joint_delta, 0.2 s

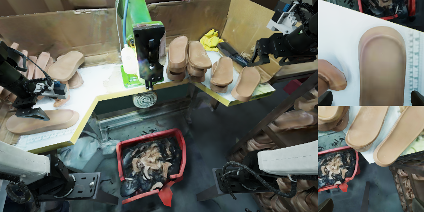R joints -12 78 97 -85 -5 -12, 273 -351 229, 42 0 -91, 2 -100 0, 94. L joints 24 86 72 -76 9 109, 240 391 74, 5 -15 -99, -99 -10 -4, 94. Camera -87 3 483, 62 -3 -79, -4 -100 1

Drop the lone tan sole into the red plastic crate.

L505503490483505511500
